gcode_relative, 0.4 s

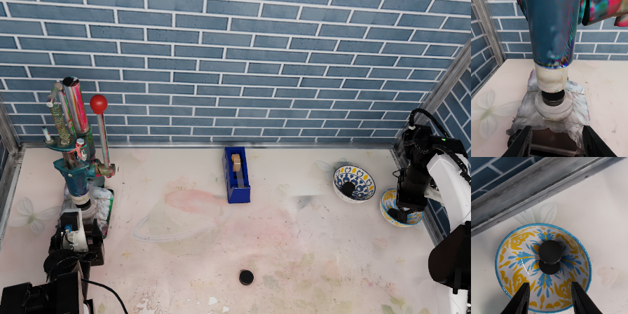R 481 -446 84, 1 -28 -96, -91 39 -12, 44. L 460 369 69, 98 3 -21, 3 -100 0, 54. Camera 3 194 888, 61 -19 -77, -12 -98 14

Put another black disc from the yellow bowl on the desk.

T1 G91 G1 X-0.1 Y-4.3 Z-14.3 A0.1 B0.0 C0.2 S43.4
T2 G91 G1 X14.4 Y2.5 Z-0.6 A0.0 B0.2 C0.1 S54.1
